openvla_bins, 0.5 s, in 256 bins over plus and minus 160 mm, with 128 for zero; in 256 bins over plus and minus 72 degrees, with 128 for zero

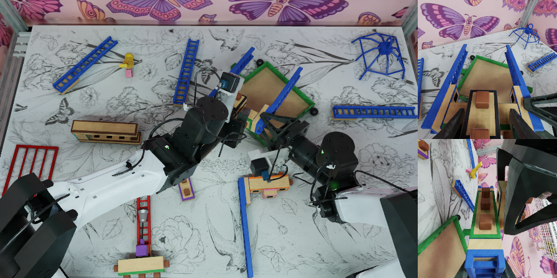R 123 -38 808, -68 -60 43, 3 -60 -80, 31. L 58 -68 789, 50 -48 72, 85 43 -31, 53. Camera 866, 0 -40 -92

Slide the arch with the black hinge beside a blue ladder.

128 128 128 128 128 128 0 132 125 133 128 128 128 151
